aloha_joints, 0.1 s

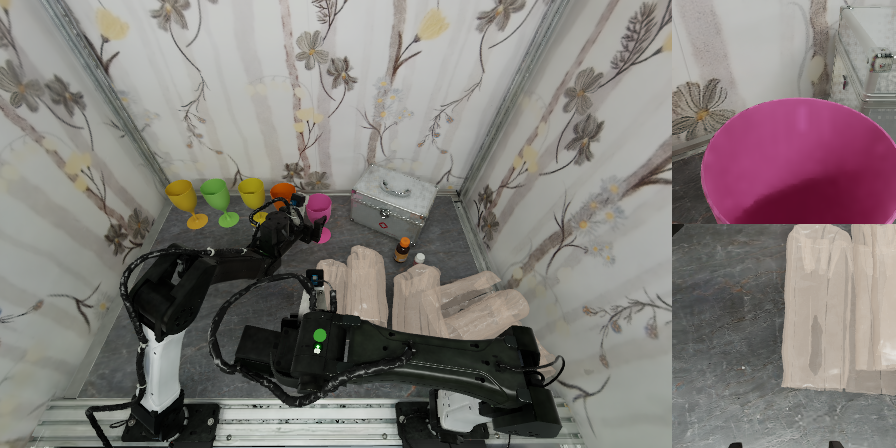R joints 82 89 88 -76 39 78, 146 -19 245, 64 7 -77, 2 -100 -7, 36. L joints -30 123 70 41 -2 0, 517 9 144, 85 -48 -22, -49 -87 0, 93. Camera -55 -62 797, 63 -1 -78, -1 -100 0
[-0.524, 2.139, 1.228, 0.714, -0.032, -0.004, 0.99, 1.431, 1.545, 1.544, -1.334, 0.679, 1.368, 0.38]

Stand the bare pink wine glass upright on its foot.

[-0.523, 1.878, 1.065, 0.648, -0.031, -0.007, 1.00, 1.431, 1.545, 1.544, -1.334, 0.679, 1.368, 0.38]
